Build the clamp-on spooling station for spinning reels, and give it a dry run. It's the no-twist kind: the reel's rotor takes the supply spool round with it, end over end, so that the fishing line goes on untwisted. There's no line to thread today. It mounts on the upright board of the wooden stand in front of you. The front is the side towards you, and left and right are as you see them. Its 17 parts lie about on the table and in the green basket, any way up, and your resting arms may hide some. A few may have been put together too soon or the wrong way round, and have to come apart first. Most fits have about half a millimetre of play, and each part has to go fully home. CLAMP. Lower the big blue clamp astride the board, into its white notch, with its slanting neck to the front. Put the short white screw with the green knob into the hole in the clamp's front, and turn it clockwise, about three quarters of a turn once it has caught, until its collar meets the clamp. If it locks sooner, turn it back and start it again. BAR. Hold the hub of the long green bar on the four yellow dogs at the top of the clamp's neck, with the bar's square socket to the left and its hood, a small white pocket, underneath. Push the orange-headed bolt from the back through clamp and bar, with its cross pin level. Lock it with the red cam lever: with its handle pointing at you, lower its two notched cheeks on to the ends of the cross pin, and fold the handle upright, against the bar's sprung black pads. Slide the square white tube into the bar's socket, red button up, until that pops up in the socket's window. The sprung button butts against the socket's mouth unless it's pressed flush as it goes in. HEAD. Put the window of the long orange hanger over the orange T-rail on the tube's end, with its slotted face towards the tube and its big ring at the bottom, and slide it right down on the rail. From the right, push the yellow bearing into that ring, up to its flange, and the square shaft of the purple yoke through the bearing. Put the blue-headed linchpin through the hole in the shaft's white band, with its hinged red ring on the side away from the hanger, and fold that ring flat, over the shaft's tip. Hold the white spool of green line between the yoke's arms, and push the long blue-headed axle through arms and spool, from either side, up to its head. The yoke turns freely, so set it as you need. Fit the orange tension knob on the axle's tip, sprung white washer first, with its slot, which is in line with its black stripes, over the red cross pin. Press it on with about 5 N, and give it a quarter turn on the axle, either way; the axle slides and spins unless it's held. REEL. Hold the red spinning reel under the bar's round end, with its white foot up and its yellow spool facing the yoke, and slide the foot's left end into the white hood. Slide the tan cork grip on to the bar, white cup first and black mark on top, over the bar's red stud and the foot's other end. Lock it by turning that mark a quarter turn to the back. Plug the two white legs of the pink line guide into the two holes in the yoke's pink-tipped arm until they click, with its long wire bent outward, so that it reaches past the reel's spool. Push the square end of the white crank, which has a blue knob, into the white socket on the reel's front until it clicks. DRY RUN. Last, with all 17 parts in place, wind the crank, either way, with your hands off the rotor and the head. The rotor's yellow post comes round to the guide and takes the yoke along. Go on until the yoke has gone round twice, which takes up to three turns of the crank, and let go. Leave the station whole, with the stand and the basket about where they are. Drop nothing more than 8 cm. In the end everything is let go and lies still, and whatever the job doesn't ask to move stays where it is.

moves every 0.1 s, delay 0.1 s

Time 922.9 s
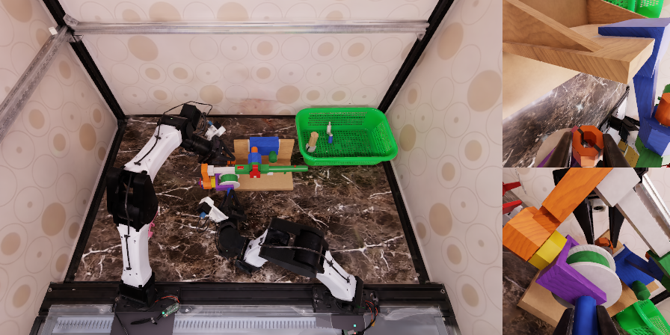C558 R479698352498497600570429499018 L478689377580560493560420493025

L493517503499498506490
L496513503499499504490
L497511503499499503490
L497509503499499503490
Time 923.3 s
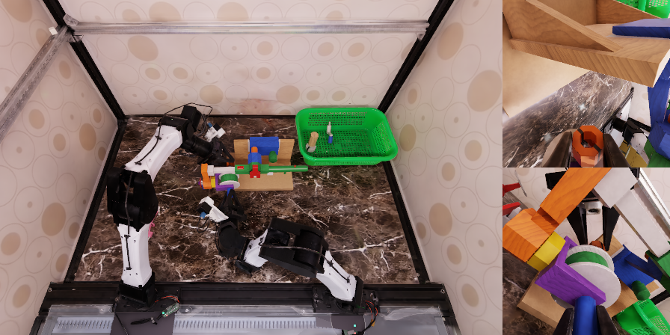C558 R479697352498497600571429499018 L478692377578562493562422494026

L497508503
L497505503
L497504503
L497504503
L497504502
L497504502
L497503502
L497503502
L502494501502501499490
L506485499502501495490
L506485499502501495490
